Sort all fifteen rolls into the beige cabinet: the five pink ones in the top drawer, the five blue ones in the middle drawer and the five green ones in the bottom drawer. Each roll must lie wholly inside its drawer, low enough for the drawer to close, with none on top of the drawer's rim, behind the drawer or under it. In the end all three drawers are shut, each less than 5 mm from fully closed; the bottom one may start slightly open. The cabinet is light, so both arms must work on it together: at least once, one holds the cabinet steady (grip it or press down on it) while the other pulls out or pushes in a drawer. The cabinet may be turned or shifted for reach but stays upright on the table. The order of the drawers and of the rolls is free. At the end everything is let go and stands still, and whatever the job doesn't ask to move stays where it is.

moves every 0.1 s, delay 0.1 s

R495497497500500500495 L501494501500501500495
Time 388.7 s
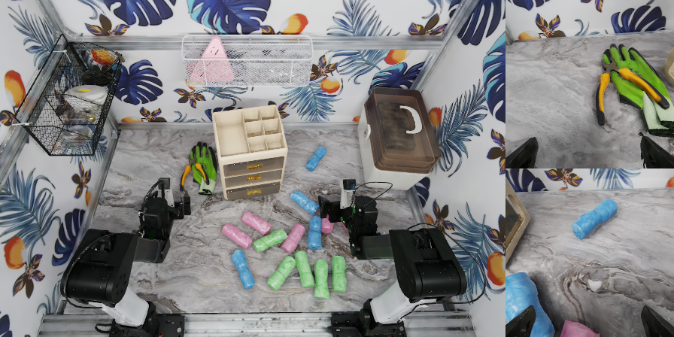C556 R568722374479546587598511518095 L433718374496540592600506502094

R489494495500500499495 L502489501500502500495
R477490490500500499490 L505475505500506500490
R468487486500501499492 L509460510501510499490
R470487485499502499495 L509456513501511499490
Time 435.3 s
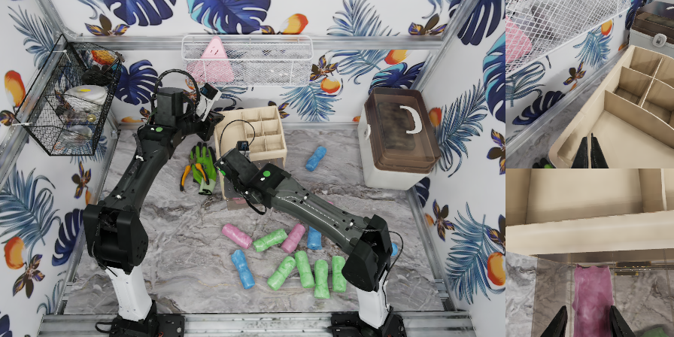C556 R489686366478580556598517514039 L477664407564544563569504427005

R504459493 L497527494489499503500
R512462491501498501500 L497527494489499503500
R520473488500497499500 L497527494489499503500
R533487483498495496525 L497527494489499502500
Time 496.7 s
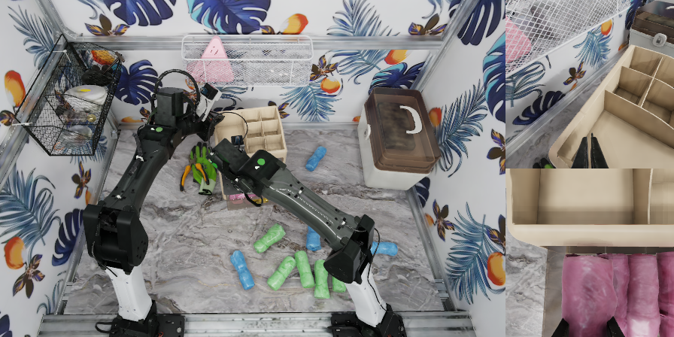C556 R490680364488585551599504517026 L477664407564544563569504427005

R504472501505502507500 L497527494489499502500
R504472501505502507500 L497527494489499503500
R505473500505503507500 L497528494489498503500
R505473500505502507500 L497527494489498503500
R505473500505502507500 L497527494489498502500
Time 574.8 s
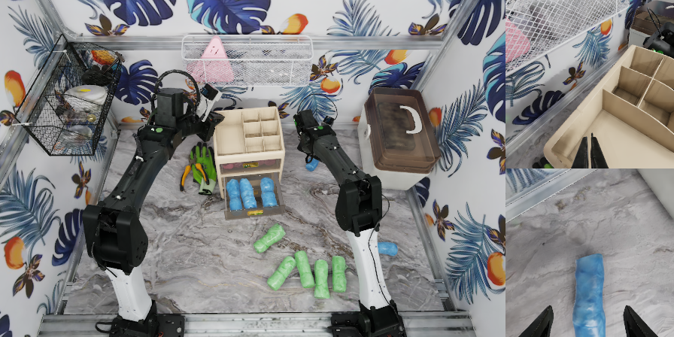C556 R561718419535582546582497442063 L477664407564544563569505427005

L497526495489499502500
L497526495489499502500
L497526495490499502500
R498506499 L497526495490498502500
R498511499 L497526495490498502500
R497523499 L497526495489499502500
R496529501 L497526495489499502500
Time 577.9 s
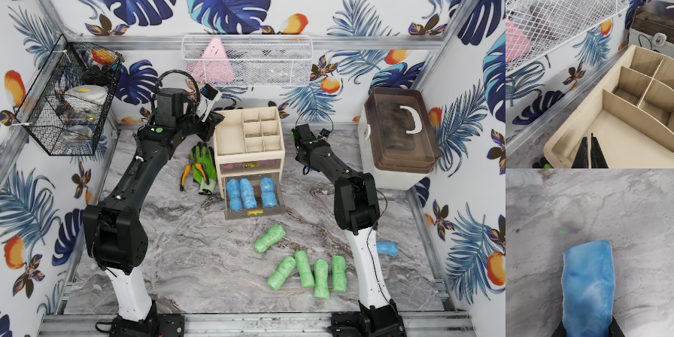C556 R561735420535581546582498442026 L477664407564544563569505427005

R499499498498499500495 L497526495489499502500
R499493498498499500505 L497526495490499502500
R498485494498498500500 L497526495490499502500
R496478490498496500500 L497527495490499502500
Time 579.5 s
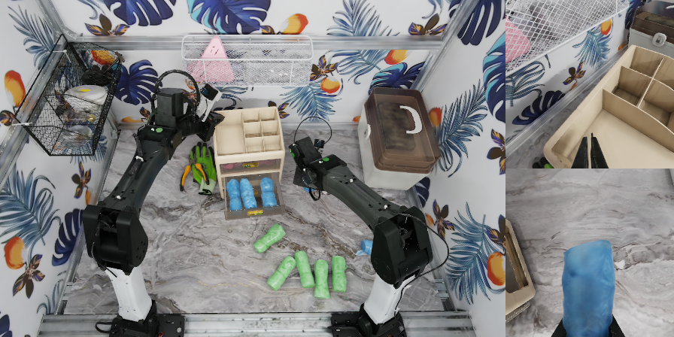C556 R545702377514586549597497477026 L477664407564544563569505427005

R472467463501487500500 L497526495490499502500
R483476474501491500500 L497526495490498502500
R478475478502492501500 L497527495489498502500
R473473480504492501500 L497527495489499502500
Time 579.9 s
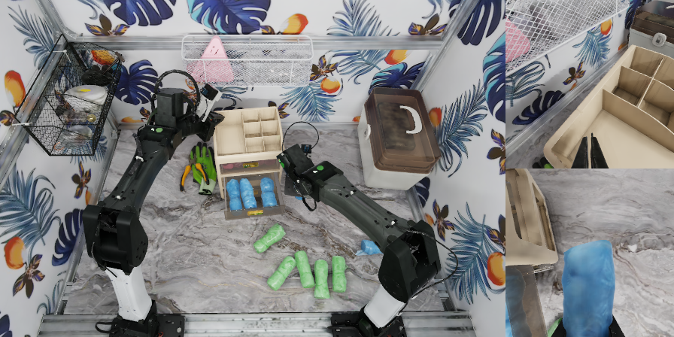C556 R536698369509587549599496488026 L477664407564544563569505427005

R465469480505490502500 L497526495489499502500
R472468486506493503500 L497526495490499502500
R472468494508495503500 L497527495489499502500
R470471497508495503500 L497527495489499502500
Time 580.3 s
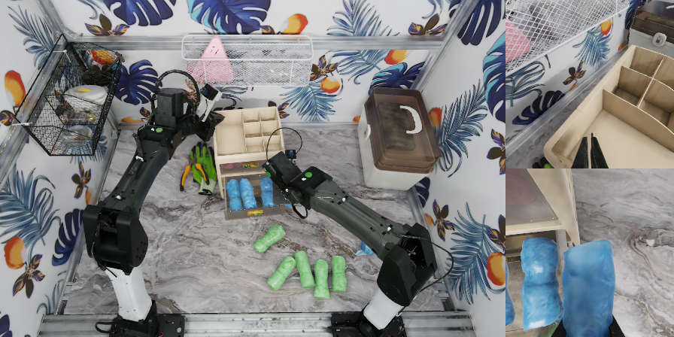C556 R526696364504587550600496499026 L477664407564544563569505427005

R462472499508495502500 L497526495490499502500
R469479499506496502500 L497526495490499502500
R472484502505497501500 L497526495490499502500
R477486503505499501500 L497526495490499502500
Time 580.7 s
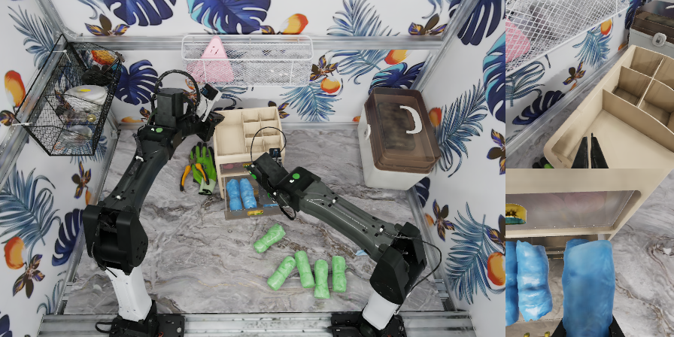C556 R515692362499585553600497507026 L477664407564544563569505427005

R474484506506499501500 L497526495490498502500
R475483504506498502500 L497527495489499502500
R480487504506499502500 L497526495489499502500
R487489506506500502500 L497527495489499502500
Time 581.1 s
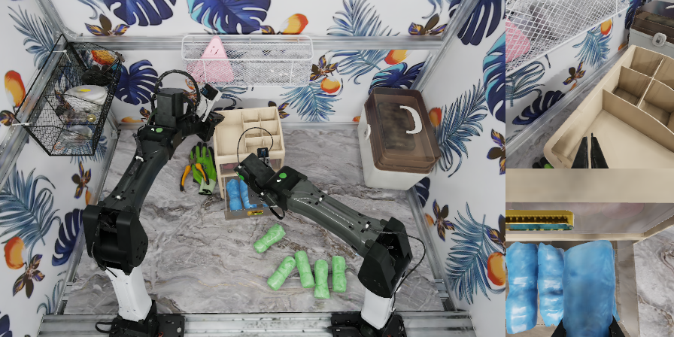C556 R507692364497584554599497510026 L477664407564544563569505427005

R489490508506500502500 L497526495490499502500
R489488509506500502500 L497526495490499502500
R491488508506500503500 L497527495489499502500
R492488507506500503500 L497526495489499502500
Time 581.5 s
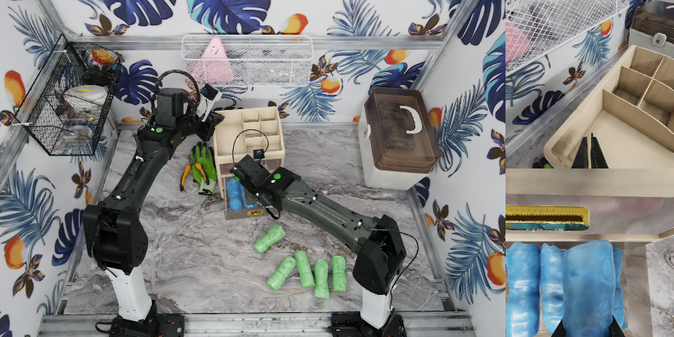C556 R506695365498584554599496510026 L477664407564544563569505427005

R494489506506500503500 L497526495490498502500
R495492505505500502500 L497527495490499502500
R497493503505500502500 L497526495489499502500
R498494502504500501500 L497526495489499502500
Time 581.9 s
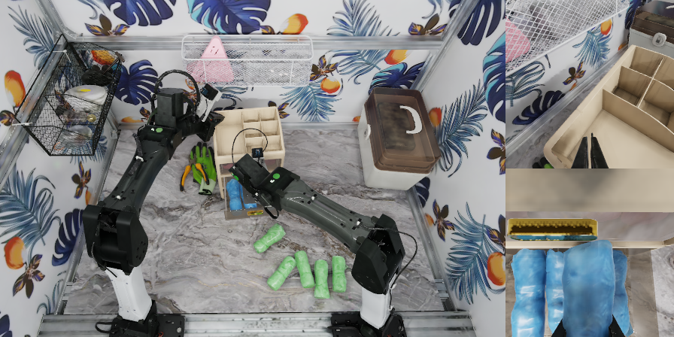C556 R505695366496583555599498510026 L477664407564544563569505427005

R499494502504500500500 L497526495490499502500
R498490502504500501500 L497527495489499502500
R498490502504500501500 L497526495489499502500
R498490502504500501500 L497526495490499502500
R499490502504500501500 L497526495490498502500
R499490502504500501500 L497527495490498502500
R499490502504500501500 L497526495490499502500
R499490501504500500500 L496527495489499502500
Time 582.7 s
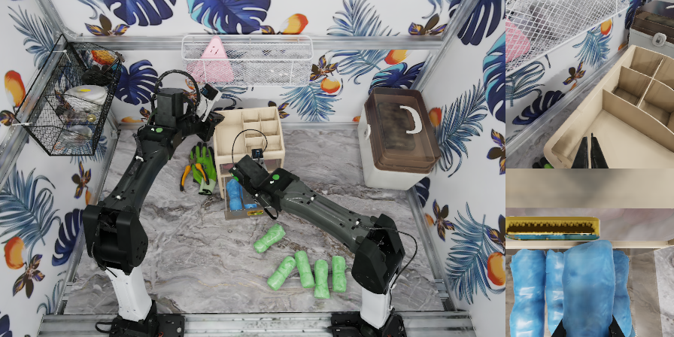C556 R504695366496583556599498510026 L477664407564544563569505427005

R499491501504500500500 L497526495489499502500
R499491501503500500500 L497526495489499502500
R499491500503500501500 L497526495490499502500
R499491500503500501500 L497526495490499502500
R499491500 L497526495490498502500
R499492500 L497526495490498502500
R499491500 L497526495489499502500
R499491500 L497527495489499502500
R499492500 L497526495490499502500
R499492500 L497526495489499502500
R499492500 L497526495490499502500
R499492500 L497526495490499502500
R499492500 L497527495489499502500
R499492500 L497526495489499502500
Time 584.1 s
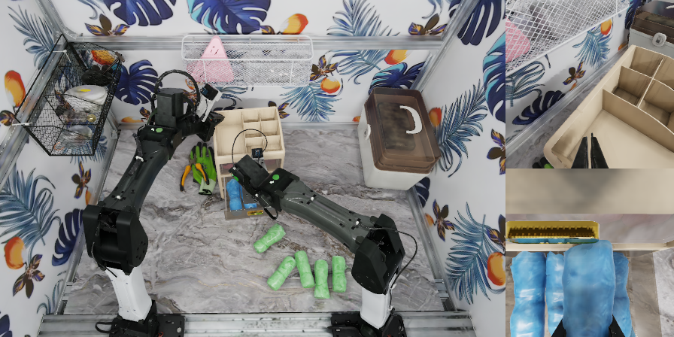C556 R504695366496582557599498510026 L477664407564544563569505427005

R500492500 L497526495490499502500
R500493500 L497526495490499502500
R500493500 L497526495490498502500
R500493500 L497526495490498502500
R500498499 L497527495489499502500
R499502499 L497527495489499502500
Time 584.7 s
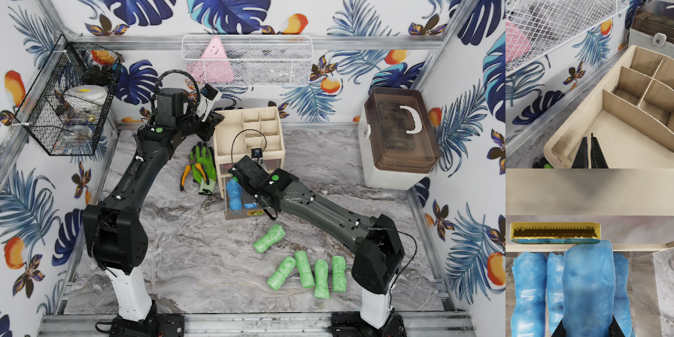C556 R504695366496582557599497510026 L477664407564544563569505427005

R500510499 L497527495489499502500
R499513500 L497526495490499502500
R499515501 L497526495490499502500
R498513504502500502500 L497526495489499502500
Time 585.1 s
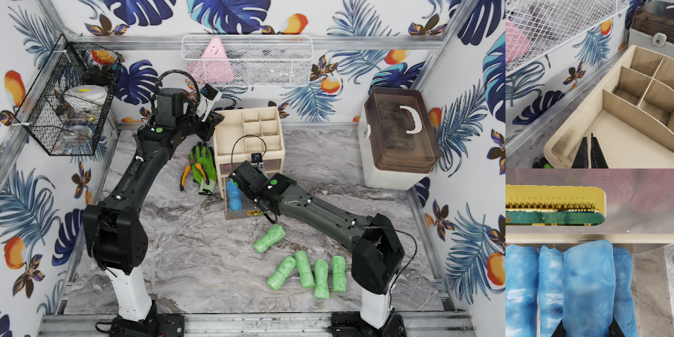C556 R505701365498583556599496510026 L477664407564544563569505427005

R497508505503500502500 L497527495489499502500
R496506506503500503500 L497526495490499502500
R497504505 L497526495490499502500
R498502504 L497526495490499502500
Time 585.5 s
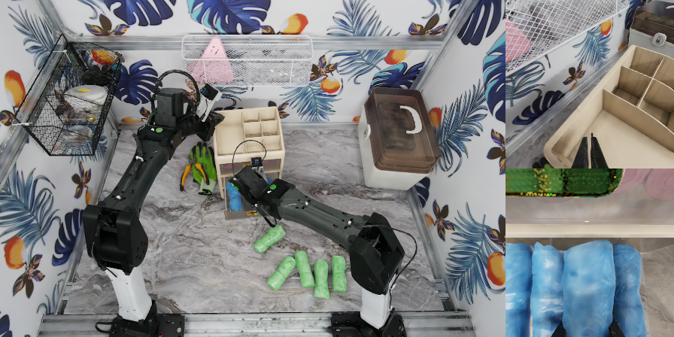C556 R504705366496582557599497510026 L477664407564544563569505427005

R499500503501500500514 L497527495489499502500
R500500502500500500513 L497526495489499502500
R500500502500500500508 L497526495490498502500
L497527495490498502500
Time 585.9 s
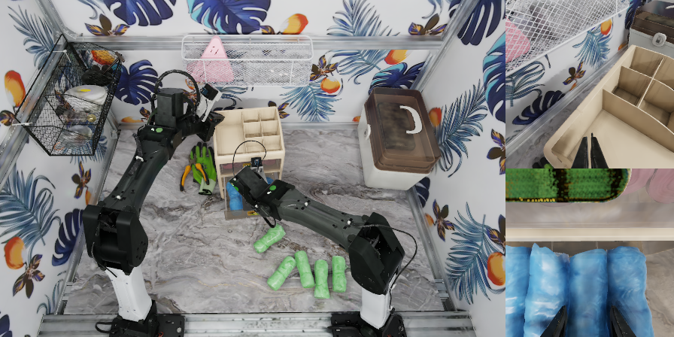C556 R504705367496581558599498510039 L477664407564544563569505427005

L497526495489499502500
L497527495489499502500
R501494500 L497527495489499502500
R501488500 L497526495490499502500
R501475498 L497526495490499502500
R501463497 L497526495490499502500
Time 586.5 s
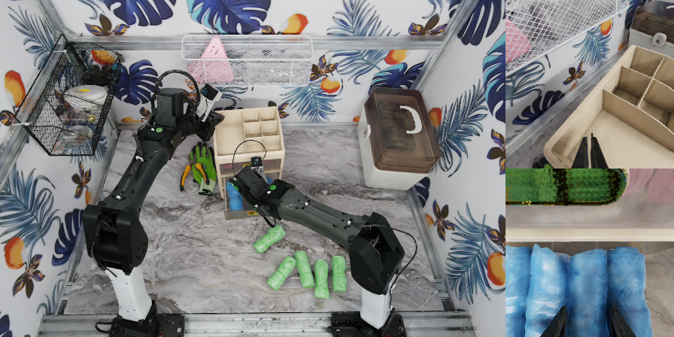C556 R504703367496581558599498510039 L477664407564544563569505427005

R506466495499503500500 L497526495489499502500
R512475491499507499500 L497527495489499502500
R527483485498512499525 L497526495490499502500
R538483481498517500525 L497526495490499502500
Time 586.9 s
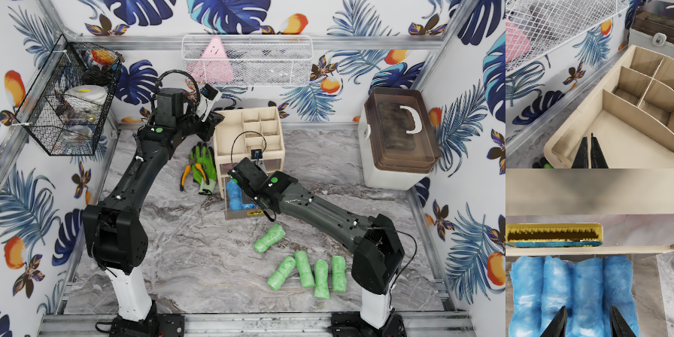C556 R505696367498581559600497507045 L477664407564544563569505427005

R539481482500517501513 L497526495490498502500
R544482480500519501500 L497526495490499502500
R547487480499520500500 L497527495489499502500
R549492480499520500500 L497527495489499502500
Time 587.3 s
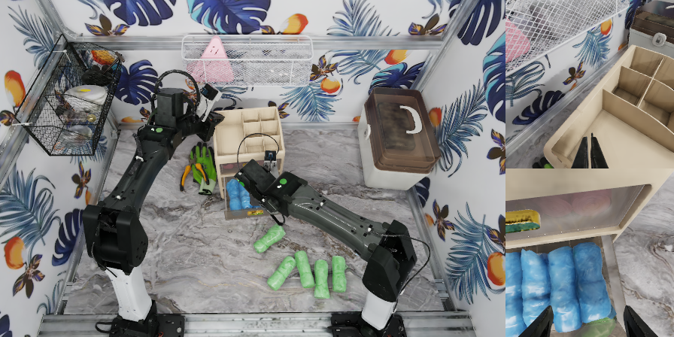C556 R515692361507581558600498492063 L477664407564544563569505427005

R552493480499522500500 L497526495490499502500
R554493480499524500500 L497526495490499502500
R547493482500521500500 L497526495490499502500
R548496482499523500500 L497526495489499502500
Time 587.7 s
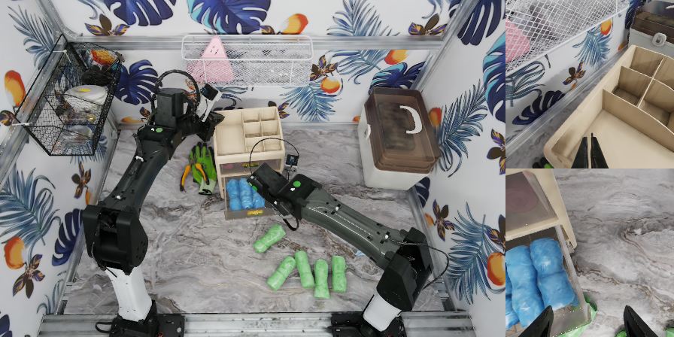C556 R526690357516581556597498475063 L477664407564544563569505427005

R551499480499525500500 L497527495489499502500
R542499483499521500500 L497526495490498502500
R544500482500522499500 L497526495490498502500
R544502481500524499500 L497526495489499502500
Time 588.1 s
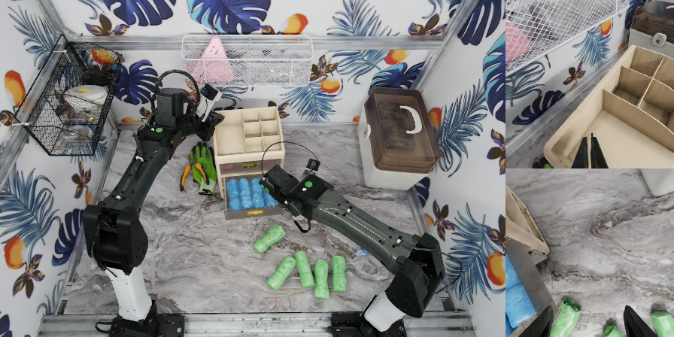C556 R538691354527582551589499455063 L477664407564544563569505427005

R549506479500528499500 L497526495489499502500
R551507479499530499500 L497526495490499502500
R550509478500530499500 L497527495489499502500
R549510478500530499500 L497526495489499502500
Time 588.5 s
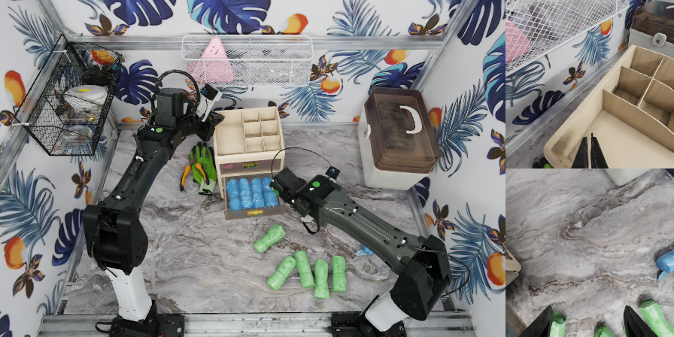C556 R551694350539582542574498433063 L477664407564544563569505427005

R549512477500530499500 L497526495490499502500
R548512477500530499500 L497526495490499502500
R548513476500530498500 L497527495489499502500
R548514475500529498500 L497526495490499502500
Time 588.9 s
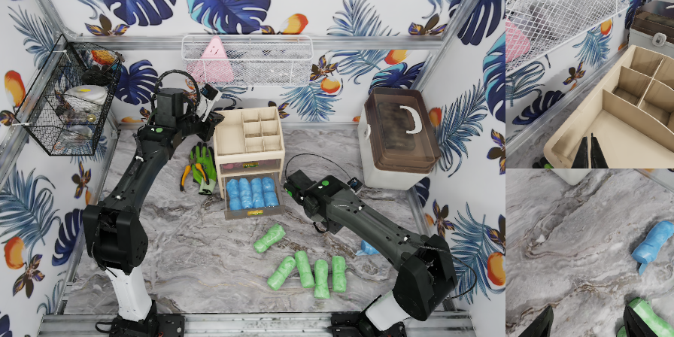C556 R564700346550582529552498415063 L477664407564544563569505427005

R535508479500521498500 L497526495490498502500
R535507479500520499500 L497526495490498502500
R537507479500521499500 L497526495489499502500
R535508479499519499500 L497526495489499502500
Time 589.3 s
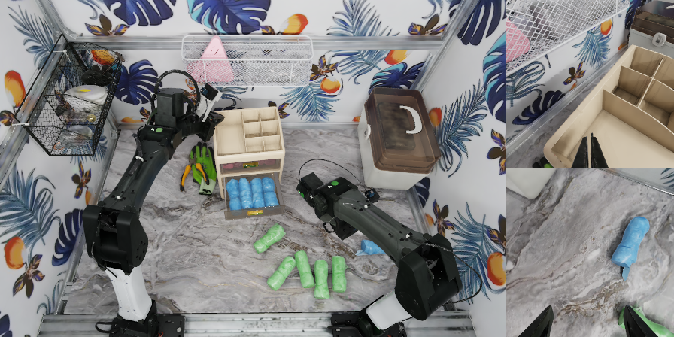C556 R575704342555581518533498406063 L477664407564544563569505427005

R536509478499519499500 L497526495490499502500
R536510478500519500500 L497526495490499502500
R535509479500518500500 L497526495489499502500
R534508480500518500500 L497527495489499502500
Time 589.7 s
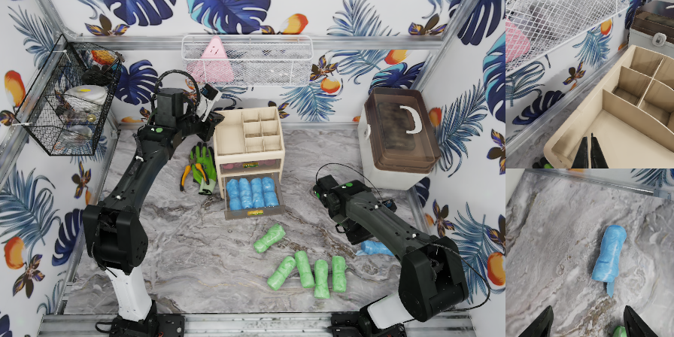C556 R587708337559581507514498401063 L477664407564544563569505427005

R528507482500515500500 L497527495489499502500
R526506482499514500500 L497527495489499502500
R521505483499512500500 L497526495490498502500
R516505486499510501500 L497526495490498502500
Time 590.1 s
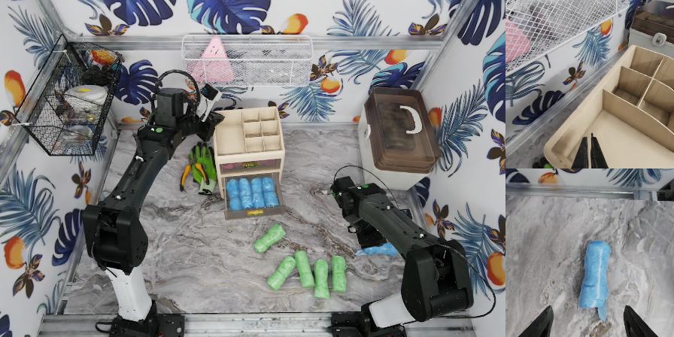C556 R595711334559581499500499400063 L477664407564544563569505427005

R512506486499508501500 L497526495490499502500
R509506487499507501500 L497527495489499502500
R505504488498505501500 L497526495489499502500
R503504490498504501500 L497526495489499502500
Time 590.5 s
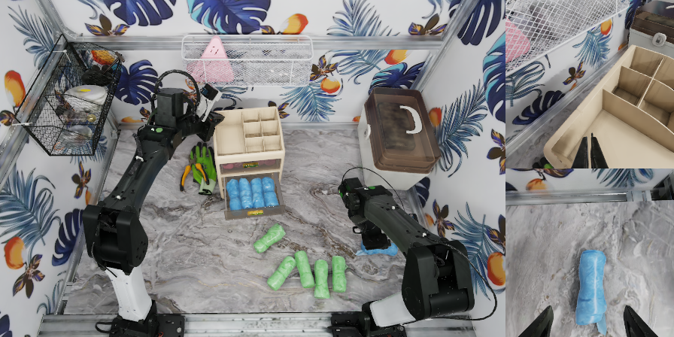C556 R598713333559581496495499400063 L477664407564544563569505427005

R502506490498503501500 L497526495490499502500
R502509489498503500500 L497526495490499502500
R502510488497503500500 L497526495490499502500
R502507490497503500500 L497526495489499502500
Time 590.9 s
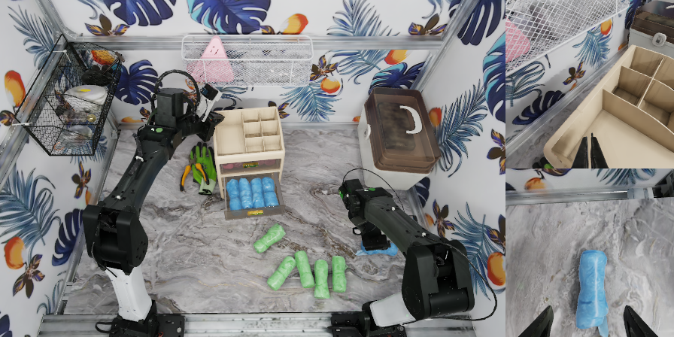C556 R598715333559581497494500400063 L477664407564544563569505427005

R502504490497503500500 L497526495489499502500
R502503490496503500500 L497526495490499502500
R502503489496503500500 L497526495490499502500
R502503488496503500500 L497526495490498502500
